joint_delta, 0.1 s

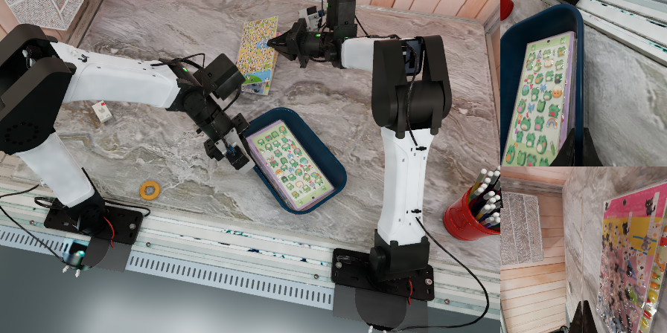R joints 18 135 92 8 -53 56, 500 2 75, 22 91 -35, 0 -35 -94, 0. L joints -42 96 53 -27 41 94, 172 -2 61, -27 -66 -71, -65 66 -37, 7. Camera -145 -60 725, 42 8 -91, 18 -98 0

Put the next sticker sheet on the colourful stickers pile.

R504552523575537557499 L504504496522471484493
